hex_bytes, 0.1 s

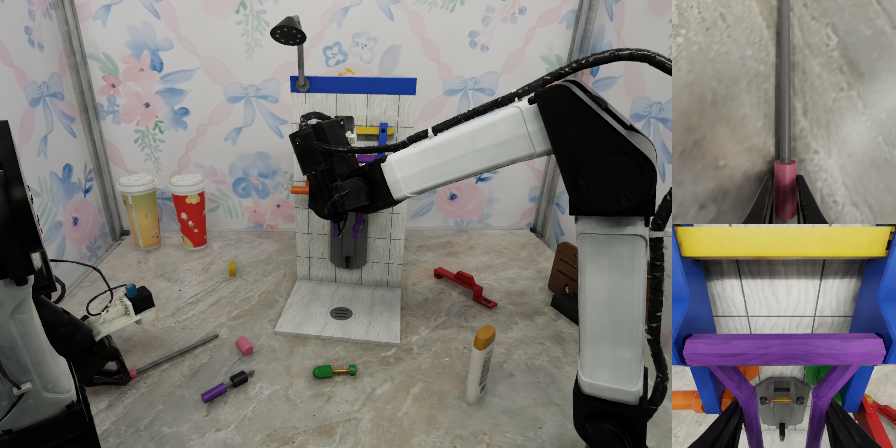R 21 235 711, 15 22 96, 99 -1 -15, 58. L -327 466 495, 36 87 33, 68 0 -73, 14. Camera 484, 0 40 92, 100 -1 0

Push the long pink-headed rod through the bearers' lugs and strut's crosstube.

7FF7FF8098008008007C6800800800800800800F5C
